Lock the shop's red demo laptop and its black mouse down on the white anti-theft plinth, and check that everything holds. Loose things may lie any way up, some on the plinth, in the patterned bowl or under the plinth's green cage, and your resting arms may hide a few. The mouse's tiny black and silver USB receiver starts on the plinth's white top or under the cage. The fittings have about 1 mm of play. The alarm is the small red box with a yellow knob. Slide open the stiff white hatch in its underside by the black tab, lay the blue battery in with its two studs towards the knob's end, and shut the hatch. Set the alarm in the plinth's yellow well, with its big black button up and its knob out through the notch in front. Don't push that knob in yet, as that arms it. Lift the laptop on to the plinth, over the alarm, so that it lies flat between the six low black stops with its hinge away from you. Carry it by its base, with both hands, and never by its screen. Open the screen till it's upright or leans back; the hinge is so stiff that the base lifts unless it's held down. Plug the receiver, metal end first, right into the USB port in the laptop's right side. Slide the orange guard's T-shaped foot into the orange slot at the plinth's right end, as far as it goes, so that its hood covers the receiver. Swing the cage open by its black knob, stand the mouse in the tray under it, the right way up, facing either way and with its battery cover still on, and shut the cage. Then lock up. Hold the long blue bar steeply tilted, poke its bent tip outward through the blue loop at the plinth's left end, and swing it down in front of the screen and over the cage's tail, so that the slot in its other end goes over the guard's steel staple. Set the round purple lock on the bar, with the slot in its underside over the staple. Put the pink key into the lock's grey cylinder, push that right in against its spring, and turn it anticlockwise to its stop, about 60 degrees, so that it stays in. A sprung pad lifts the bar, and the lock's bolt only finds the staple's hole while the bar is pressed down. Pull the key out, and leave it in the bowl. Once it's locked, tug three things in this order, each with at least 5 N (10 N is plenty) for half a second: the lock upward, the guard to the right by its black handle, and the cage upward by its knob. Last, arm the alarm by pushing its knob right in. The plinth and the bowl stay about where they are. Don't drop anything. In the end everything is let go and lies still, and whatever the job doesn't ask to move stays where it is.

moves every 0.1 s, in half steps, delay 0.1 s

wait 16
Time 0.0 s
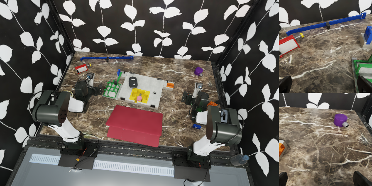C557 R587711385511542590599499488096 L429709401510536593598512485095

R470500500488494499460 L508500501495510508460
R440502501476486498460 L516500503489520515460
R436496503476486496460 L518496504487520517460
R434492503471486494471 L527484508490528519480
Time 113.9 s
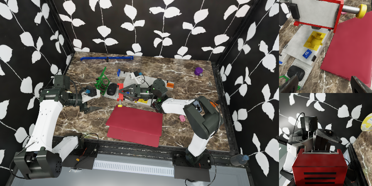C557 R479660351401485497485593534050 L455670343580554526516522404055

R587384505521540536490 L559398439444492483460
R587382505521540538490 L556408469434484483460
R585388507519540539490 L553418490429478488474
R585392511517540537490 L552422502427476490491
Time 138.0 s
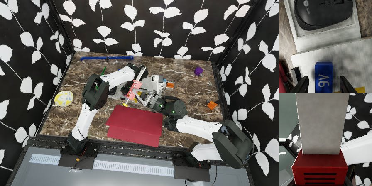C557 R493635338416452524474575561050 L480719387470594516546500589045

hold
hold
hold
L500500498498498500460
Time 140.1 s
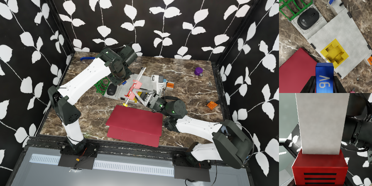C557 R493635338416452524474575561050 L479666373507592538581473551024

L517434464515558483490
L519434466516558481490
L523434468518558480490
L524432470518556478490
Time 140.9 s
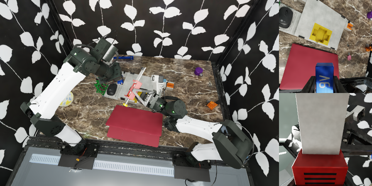C557 R493635338416452524474575561050 L479646361541584536589455504024

L523416464524558474490
L523422462522558474490
L523426462522560474490
L525434460522560474490
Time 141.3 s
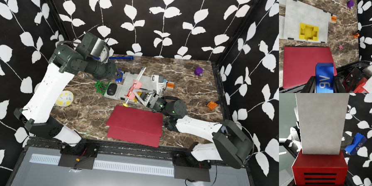C557 R493635338416452524474575561050 L479636355557576530582447479024

L523438458522560472490
L524446456524560472490
L522452454526562470490
L524462454526562470490
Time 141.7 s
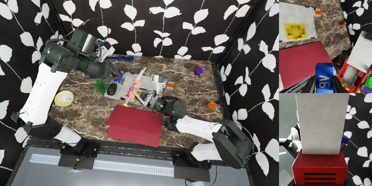C557 R493635338416452524474575561050 L479630349570569518569441457024

L524476454526562470490
L537490463520550474490
L546496474516538479490
L549494486516528481490
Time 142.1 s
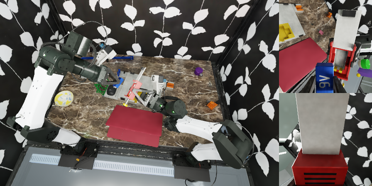C557 R493635338416452524474575561050 L480631342578563505553438442024

L550490494516522481490
L544486498517516483490
L540484501515512483490
L538484501515512483490
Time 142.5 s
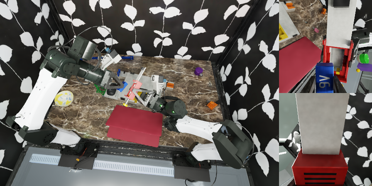C557 R493635338416452524474575561050 L484633340579561501547439437024

L536486503513510485490
L536488503511508485490
L533486505511508485490
L527486508509506487490
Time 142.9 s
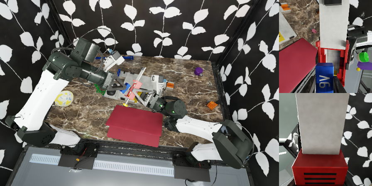C557 R493635338416452524474575561050 L486634338580559499544439435024

L521482510509504487490
L521480508509504487490
L521482508509504487490
L521482506509504489490
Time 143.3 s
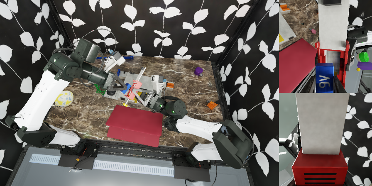C557 R493635338416452524474575561050 L487633339581559500544439434024

L518484504507504489490
L514486505505504492490
L508490505503502494490
L504494502
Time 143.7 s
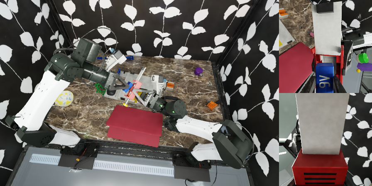C557 R493635338416452524474575561050 L489632339583555500540439432024

hold
hold
hold
hold
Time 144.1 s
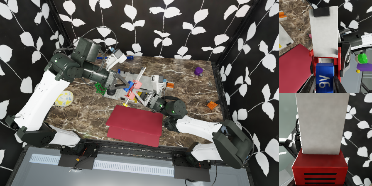C557 R493635338416452524474575561050 L489631340584555500540439431024

L500504502494502504490
L502506504491504509490
L502504506491504509490
L502504504495504506490
L498506498
L496502496
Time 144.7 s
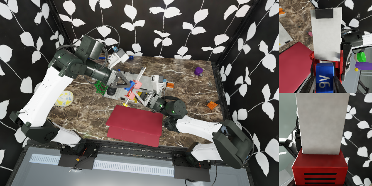C557 R493635338416452524474575561050 L490632340582557496540437433024

L496500496
L496500498
hold
hold
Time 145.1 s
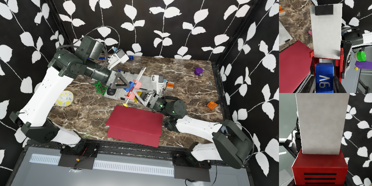C557 R493635338416452524474575561050 L490632340582557496540438433024

hold
hold
hold
hold
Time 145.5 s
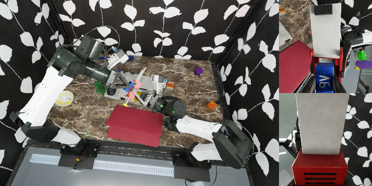C557 R493635338416452524474575561050 L490632340582558495540438433024

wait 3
L500500500
L504502498
L508504495
L510506495
L510506497
L510508497
L510506497
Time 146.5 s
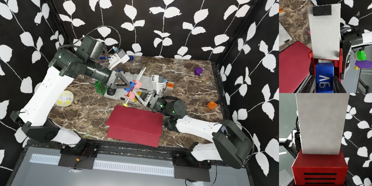C557 R493635338416452524474575561050 L491632340582557495539437433024

L510504499
L510500503
L510496505
L512492505
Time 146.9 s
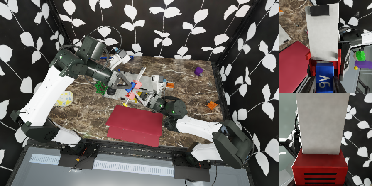C557 R493635337416451524474575561050 L492632340582557495540437433024

L512494503
R498504500 L510496503
R496506500 L510500503
R496506500 L512502503
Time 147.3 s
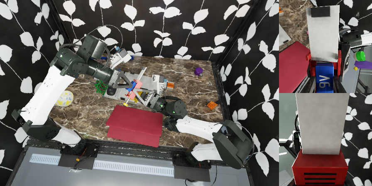C557 R494634338417450524474574562050 L492631339582557495540437433024

R496506500 L512506501
R496506502 L514508501
R496506502 L514514501499498490490
R496506502 L514518499495496482490
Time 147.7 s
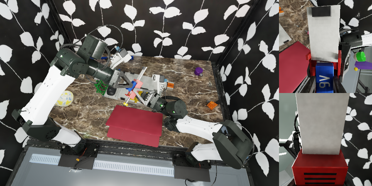C557 R494634338417451525474575561050 L493632340582558495540437434024

R498504500 L512514497494494472490
R502496498 L512502495495492466490
R504492498 L512498497496494472490
R504490500 L514498499494494470490
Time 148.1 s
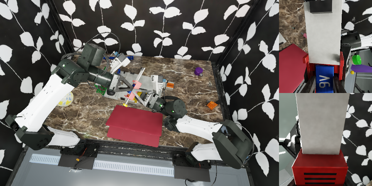C557 R493636338415453524475576560050 L494636339588547496534431437024

R506490501502504504490 L516500499493494468490
R504492502 L512500499496494474490
R504492500 L510498499495496484490
R504492500 L508496501495498492490
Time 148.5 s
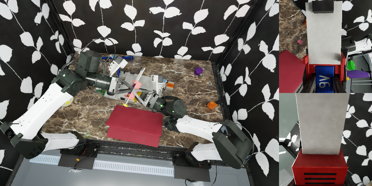C557 R493636338415453524475576560050 L495636339593536498528426439024

R502494500 L506498501
L506502500
L504502500
L504502500
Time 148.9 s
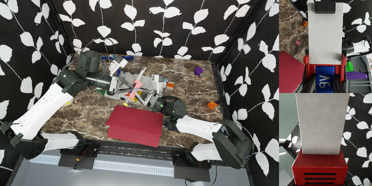C557 R493635338416452525475575561050 L495635339594534498526425440024

hold
R498500496 L502504498
R498502496 L500504496
R498502494 L500502498
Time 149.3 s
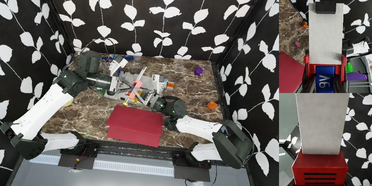C557 R493635339416451526475575561050 L495635339594534498526424440024

R498500496 L500504498
R498502496
hold
L500504498500500502514
L500504498500500502505
hold
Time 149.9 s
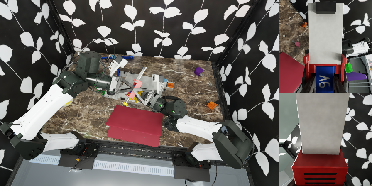C557 R493635338416451525475575562050 L496635339594534498526425440031

hold
L498502504
L498502504
L498502504
L483492507
L467482513
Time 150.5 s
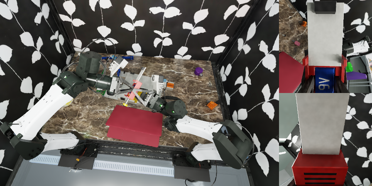C557 R493635338416452524475575561050 L495636338594534498526425440029

L469458535500504502511
R504496502 L479434556502508504511
R504496500 L511436559500516506507
R504496500 L528456546499520508500
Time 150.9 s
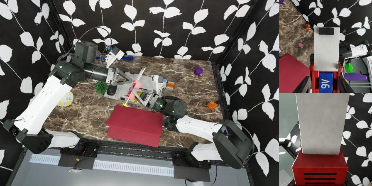C557 R493635338415453525475575561050 L493627349593536499528426439040

R504496500 L532476527495520508500
R504496500 L527482516495518508500
R502496500 L516484503496514504500
R502496500 L516488497498510502500
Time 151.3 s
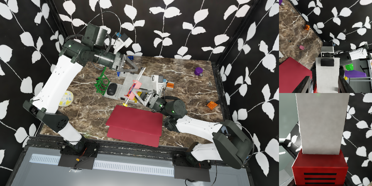C557 R493635338416452524475575561050 L499624356591541492527427438040

L515494493496508502500
L522492498498508500500
L522494504
L519498506
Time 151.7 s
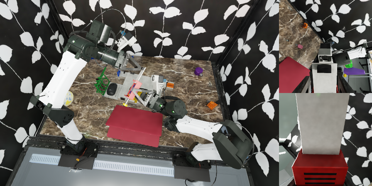C557 R493635338416452524475575561050 L501623355590542488526426438040

L516496505
L512492505
L512492505
L514496505
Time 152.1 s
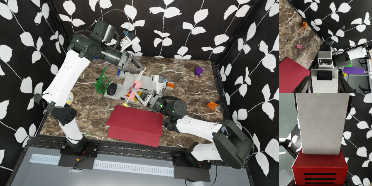C557 R493635338416452524475575561050 L503624355590542486525426437040

L512496505
L511496507
L507498511
L505498512
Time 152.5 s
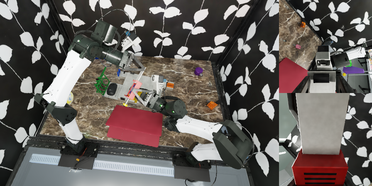C557 R493635338416452524475575561050 L504624355590542486524426437040

L505500510
L505498510
L505500510
L505500508
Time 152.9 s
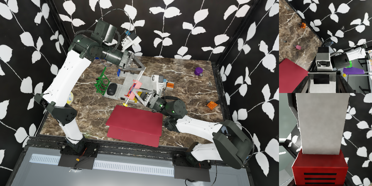C557 R493635338416452524475575561050 L505623355590541487525426437040

L502500504
hold
hold
hold
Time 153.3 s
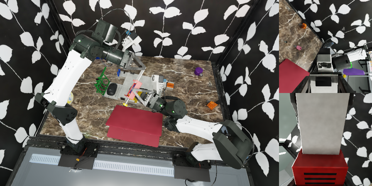C557 R493635338416452525475575561050 L505624356590541487525426438040

L500498498500502502460
L500498498500502502460
L500500498500502500480
R498504498 L498500496500502500480
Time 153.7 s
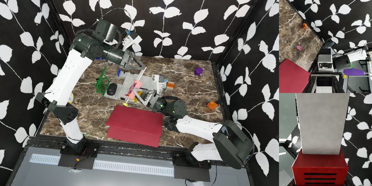C557 R493634338416451525475575561050 L505623356590542487526426438021

R498504498 L498500496500502500480
R505500508 L498502496
R512494519 L498502496
R514490525 L498502496
R517484531 L498504494
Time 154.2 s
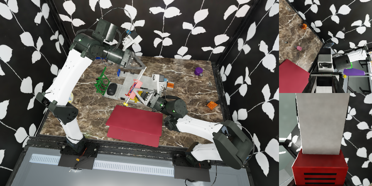C557 R494634339416452524475574562050 L506623357590541488525426437021

R519482533 L495504492
R519482533 L495506492
R517482533 L495504492
R517482533 L495504492
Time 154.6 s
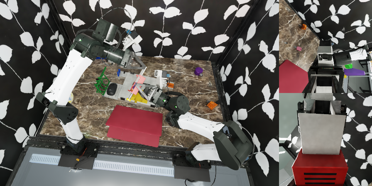C557 R497632343416452524476574562050 L506624357590541487525426437021

R514482529 L494502495
R512484527 L496502494
R510486523 L496500494
R507490517 L498500496
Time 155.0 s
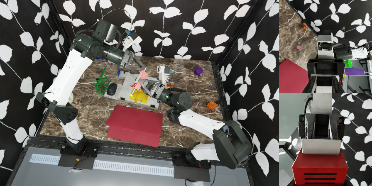C557 R499630347416452524476574562050 L505624356590542487525426437021

R507490517
R507490517
R508488521
R508488519
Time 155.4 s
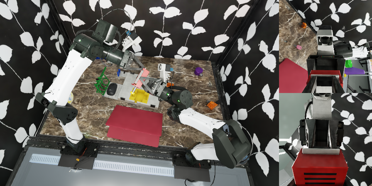C557 R500629348416452524475574562050 L505624356590542487525426437021

R505492516
R503494512
R503494512
R503496512
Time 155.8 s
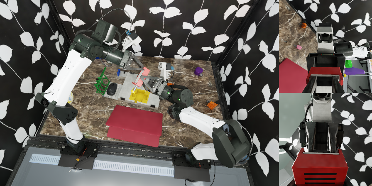C557 R501628349415452523475574562050 L505624356590542487525426437021

R503496512
R503496512
R503496510
R503496510
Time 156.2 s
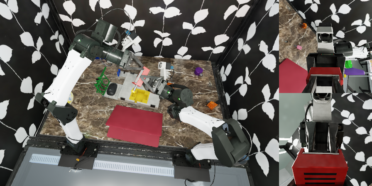C557 R501628349415452523475574562050 L505624356590542487526426438021

R505496508
R505496508
R503496508
R503496508
R503496508
R503496508
R502496506
R502496506
R502498506
R502498506
R502498506
R502498506
R502498506
R502498506 L502500498502500500516
R502498506 L502500498502500500516
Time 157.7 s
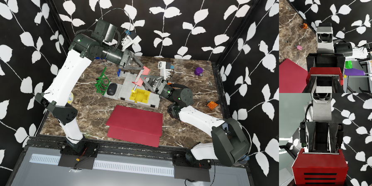C557 R501628349415452522474575561050 L505624356590542488526426438022

R502500506 L502502498500500500514
R493512491505498494490
R484520479507492489490 L505500508
R482522477507490489490 L507500509
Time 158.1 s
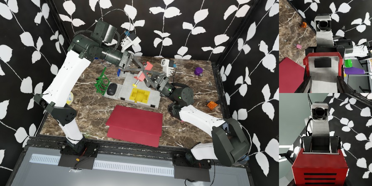C557 R503625353420448529473576560050 L504624355590542487526426438036

R484522477507492489490 L507500509
R491538485501492482490 L477496512
R497556490494494474490 L447494516498496502500
R501568494487494469490 L425490518498496502500
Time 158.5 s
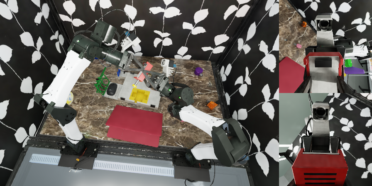C557 R502627353418451529476576560050 L502625354589543486527425439036

R502572500483494465490 L423510514496492504500
R498568502483494465490 L432538502493494507500
R494572504481494463490 L441562491489494509500
R492572505479494462490 L443558487495492506481
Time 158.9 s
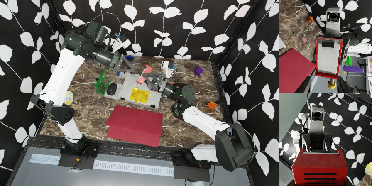C557 R503635356412466534488584553050 L492632356586548485534423447036

R492570505479494462490 L443550491498490504481
R494560504481494465490 L445546494502490504489
R494552504481494467490 L450548502504490506500
R496550502481494467490 L450556504503488508500
